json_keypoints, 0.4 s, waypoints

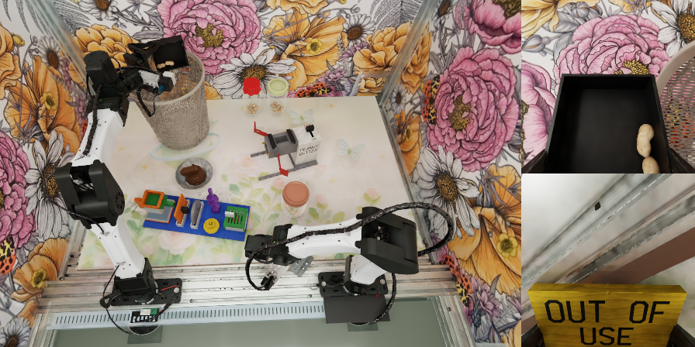R 91 -125 22, 23 -20 -95, 66 75 0, 88. L 581 243 366, 80 -60 -5, -7 -1 -100, 86. Camera -155 -19 937, 51 -2 -86, -4 -100 0
{"right": {"points": [62.9, -101.2, 136.3, 55.2, -165.6, 21.8, 125.9, -84.3, 22.1]}, "left": {"points": [485.4, 315.3, 372.5, 577.1, 242.3, 313.6, 584.8, 243.6, 419.4]}}

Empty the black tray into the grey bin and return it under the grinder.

{"right": {"points": [62.8, -101.4, 136.3, 58.5, -161.8, 21.8, 122.6, -88.1, 22.1]}, "left": {"points": [492.0, 351.9, 389.8, 607.6, 296.0, 376.3, 564.2, 268.1, 456.4]}}
